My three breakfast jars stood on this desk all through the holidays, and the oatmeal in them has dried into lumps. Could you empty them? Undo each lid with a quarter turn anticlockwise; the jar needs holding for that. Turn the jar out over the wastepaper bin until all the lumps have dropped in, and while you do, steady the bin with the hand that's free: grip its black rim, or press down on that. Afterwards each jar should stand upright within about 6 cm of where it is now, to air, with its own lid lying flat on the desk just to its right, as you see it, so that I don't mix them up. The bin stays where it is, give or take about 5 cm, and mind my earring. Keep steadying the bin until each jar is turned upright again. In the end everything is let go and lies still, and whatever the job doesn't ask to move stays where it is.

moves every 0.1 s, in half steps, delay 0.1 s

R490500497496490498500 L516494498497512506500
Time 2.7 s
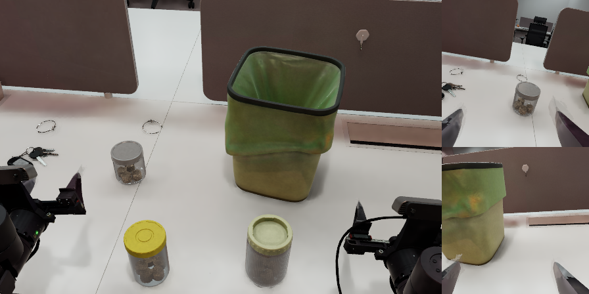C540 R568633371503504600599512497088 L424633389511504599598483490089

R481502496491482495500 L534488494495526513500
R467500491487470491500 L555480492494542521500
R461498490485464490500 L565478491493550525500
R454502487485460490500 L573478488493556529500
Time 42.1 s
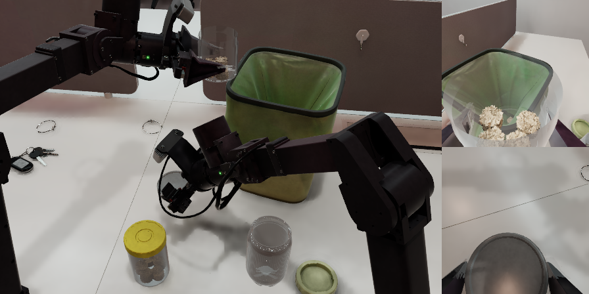C540 R471655410440567545554492584073 L499591422595525520521498402071

R466538614495536507490 L559468566500464500490
R485538604495530509490 L559472564500464500490
R500540595495528509490 L557474560500466500490
R504538560498518504490 L554476557500468500490
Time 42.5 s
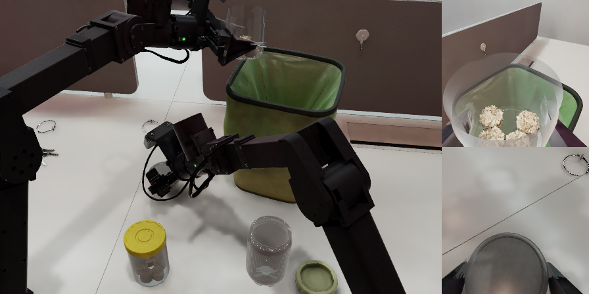C540 R465664427446567551567498574073 L510586431590525535536499407071

R503534530502510502490 L552478553500468500490
R499520514504506502516 L543482548500470500490
R499508514506506503516 L534486541500474500490
R499498514506506503513 L515492529500482500490
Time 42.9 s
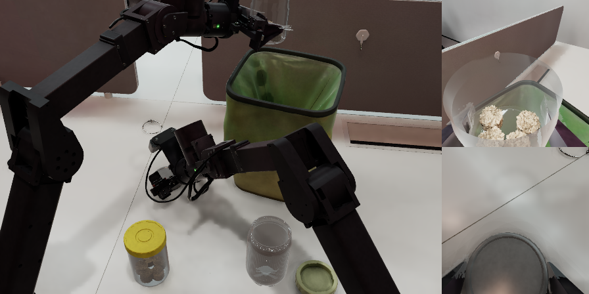C540 R465673433449569552571501570081 L522581440583525549551500414071

R501494514506504503500 L502498518500488500490
R501494512506504501500 L495498513500492500490
R503494512504504502500 L497494510502492498490
R503494512504504502500 L497494510502492498490
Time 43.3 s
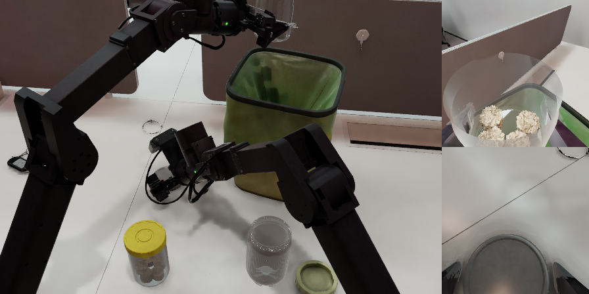C540 R465673433448567552571501570088 L524581441581526552554500416071

R503494512504504502500 L497494510502492498490
R503494510504504500500 L499490506
R503496508 L498492504
R500496504 L500496502
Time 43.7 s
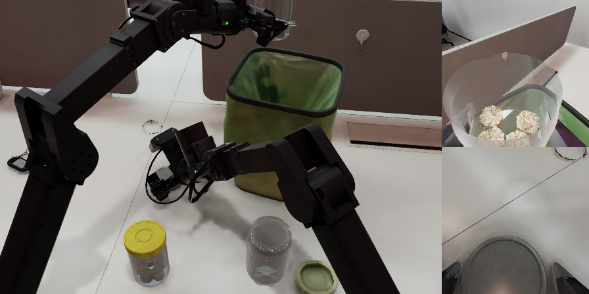C540 R465673434448567554572500569088 L524581442580526554556500417071

R498496502
R498496502
hold
hold
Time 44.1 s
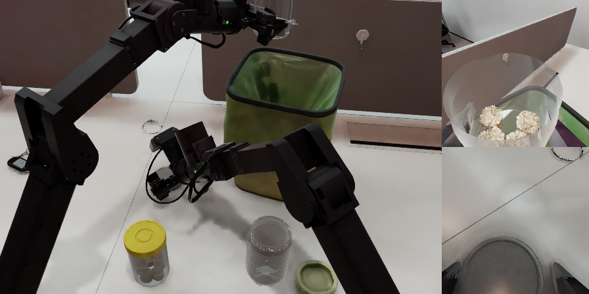C540 R466673434449567554573500569088 L524581442580525555557500418071

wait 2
R500490498
R502480498
R505456493
R507430491
R505412471504500498461
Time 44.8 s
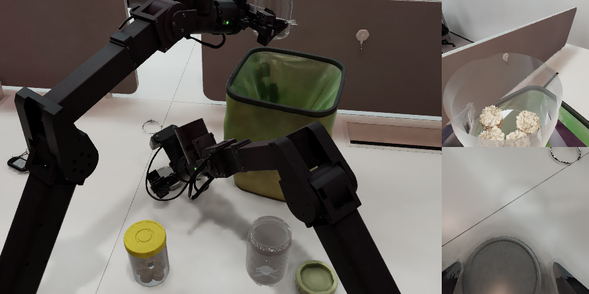C540 R466669434449567554573500569088 L524581442580525555557500418071

R505410449505500493461
R511410428507498491474
R520410421509496489493
R538408424509496489500
